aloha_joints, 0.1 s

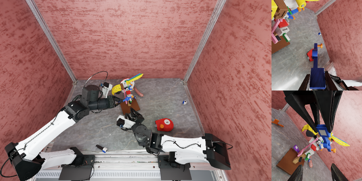R joints 74 65 32 29 49 -46, 214 -23 277, 91 41 -3, 29 -58 76, 43. L joints -36 69 68 -29 21 -45, 260 33 322, 43 -77 -46, -30 -61 74, 23. Camera -124 -60 889, 64 0 -77, 0 -100 0
[-0.624, 1.201, 1.192, -0.500, 0.367, -0.786, 0.26, 1.291, 1.129, 0.562, 0.505, 0.861, -0.809, 0.48]

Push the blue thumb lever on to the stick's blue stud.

[-0.710, 1.113, 1.085, -0.314, 0.125, -0.670, 0.00, 1.258, 1.085, 0.594, 0.368, 0.799, -0.639, 0.48]
